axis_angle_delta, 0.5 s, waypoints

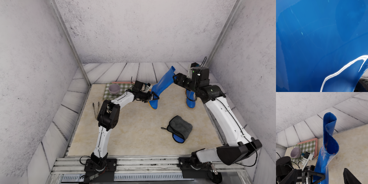R 396 -199 394, 87 23 -44, 0 -88 -47, 72. L 425 -75 156, 6 -88 -46, -39 -45 80, 77. Camera -149 63 886, 67 0 -75, -1 -100 0

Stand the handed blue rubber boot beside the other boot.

right position: -0.3 -0.1 -0.5; rotation: -0.28 0.95 -0.11 1.1; gripper: 7.2
left position: 0.1 0.0 1.3; rotation: -0.48 -0.88 0.00 2.0; gripper: 5.2
